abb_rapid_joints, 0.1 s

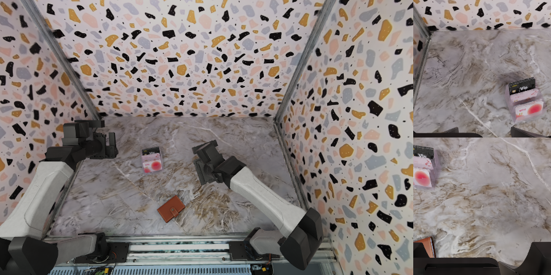R joints 41 74 68 -48 11 14, 245 -122 168, 56 22 -80, 39 -92 2, 51. L joints 0 72 71 -42 1 1, 332 303 221, 74 -1 -68, -2 -100 0, 73. Camera -123 -90 870, 64 -3 -77, -2 -100 2
T_ROB_R: MoveAbsJ [41.1,74.5,67.9,-48.3,11.3,13.7], vmax, fine, tool0;
T_ROB_R: g_MoveTo 50.6;
T_ROB_L: MoveAbsJ [0.5,71.6,71.5,-42.4,0.7,0.7], vmax, fine, tool0;
T_ROB_L: g_MoveTo 72.9;

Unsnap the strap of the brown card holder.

T_ROB_R: MoveAbsJ [46.4,79.2,67.9,-51.5,12.4,17.5], vmax, fine, tool0;
T_ROB_R: g_MoveTo 51.7;
